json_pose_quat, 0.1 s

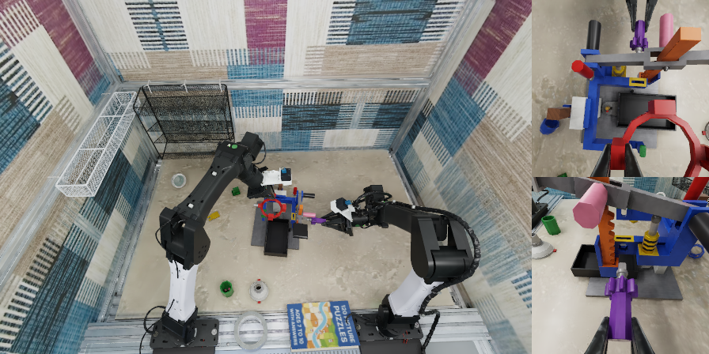R 314 -157 108, 13 93 -36, 99 -14 -1, 18. L 364 28 210, -3 -53 -85, -100 9 -2, 10. Camera -112 48 915, 62 0 -79, -3 -100 -2
{"right": {"position": [0.314, -0.157, 0.108], "rotation": [0.374, -0.624, -0.538, -0.426], "gripper": 0.018}, "left": {"position": [0.364, 0.028, 0.210], "rotation": [0.199, 0.644, -0.713, 0.194], "gripper": 0.010}}

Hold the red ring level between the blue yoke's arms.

{"right": {"rotation": [0.373, -0.624, -0.539, -0.425], "gripper": 0.000}, "left": {"position": [0.374, 0.015, 0.191], "rotation": [0.207, 0.637, -0.719, 0.185], "gripper": 0.000}}
